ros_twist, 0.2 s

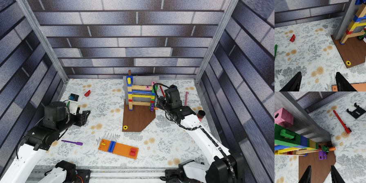R 357 -196 209, 75 18 -64, -14 -90 -41, 36. L 258 226 262, 79 -25 -57, -30 -95 0, 60. Camera -122 -53 875, 64 0 -77, 0 -100 0

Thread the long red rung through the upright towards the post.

right_twist: {linear: {x: 0.172, y: -0.176, z: -0.020}, angular: {x: -0.52, y: 0.26, z: 0.22}}
right_gripper: {position: 0.036}
left_twist: {linear: {x: 0.000, y: 0.000, z: 0.000}, angular: {x: 0.00, y: 0.00, z: 0.00}}
left_gripper: {position: 0.061}
